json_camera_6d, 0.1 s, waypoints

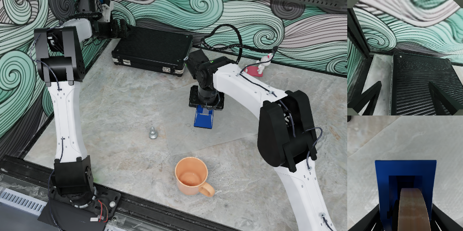R 113 -36 845, 8 30 95, 98 12 -12, 62. L -217 -347 984, 45 -25 86, 89 6 -45, 96. Camera 703, 0 -59 -81
{"right": {"position": [0.113, -0.036, 0.845], "rotation": [0.153, -0.945, 0.290, 0.985, 0.122, -0.124], "gripper": 0.062}, "left": {"position": [-0.217, -0.347, 0.984], "rotation": [-0.062, -0.966, -0.251, 0.890, 0.061, -0.453], "gripper": 0.096}}

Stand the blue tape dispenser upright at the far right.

{"right": {"position": [0.123, -0.089, 0.793], "rotation": [0.152, -0.958, 0.244, 0.986, 0.131, -0.100], "gripper": 0.021}, "left": {"position": [-0.217, -0.347, 0.984], "rotation": [-0.049, -0.966, -0.255, 0.890, 0.074, -0.451], "gripper": 0.096}}
